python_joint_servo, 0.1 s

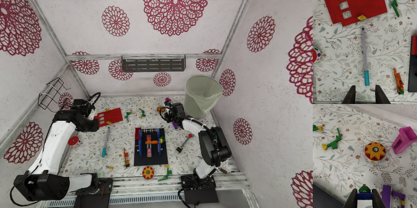R joints 16 96 57 -2 -10 -8, 430 -151 130, 67 36 -65, 49 -87 1, 22. L joints 0 76 79 -75 1 -1, 269 301 233, 32 -1 -95, 0 -100 1, 26. Camera -116 -46 884, 65 -3 -76, -4 -100 0
right.servo_j([0.275, 1.682, 0.988, -0.042, -0.171, -0.143])
right.gripper.move(0.022)
left.servo_j([-0.007, 1.328, 1.378, -1.310, 0.011, -0.012])
left.gripper.move(0.026)

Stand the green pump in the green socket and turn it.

right.servo_j([0.275, 1.665, 0.976, -0.047, -0.171, -0.143])
right.gripper.move(0.000)
